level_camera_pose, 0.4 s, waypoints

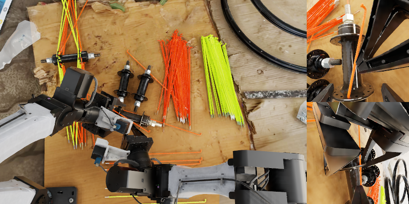R -69 752 186, -28 30 91, 31 -87 38, 1. L -103 769 217, 60 79 12, -33 39 -86, 68. Camera 802, 0 95 32, 100 0 0
R483688297472530591531413538001 L474692304560579512467539414068

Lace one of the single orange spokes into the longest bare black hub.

R483688297472530591531413538000 L469685308548586519457542420060
